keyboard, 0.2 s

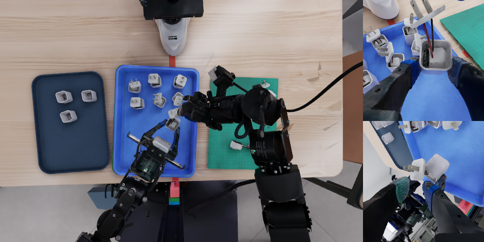R 14 557 4, -71 70 -6, 68 67 -29, 20. L -17 616 -27, 47 41 78, 85 3 -52, 31. Camera 724, 2 100 -3, 100 -2 0

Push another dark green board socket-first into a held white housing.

R> d41 f24 s9 k1 q2 l7 z8 L> d17 f18 s3 k5 e9 j2 x31
